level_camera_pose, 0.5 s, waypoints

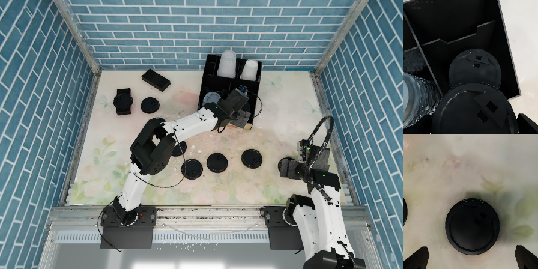R 378 873 320, 5 87 49, 99 0 -10, 94. L 149 816 541, 35 73 59, 86 1 -52, 90. Camera 936, 1 88 47, 100 -1 0
R595718330505587549599500490094 L537704385535573559586501448090

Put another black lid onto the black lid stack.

R596723338506583555600499491094 L544706393534575557585501447087
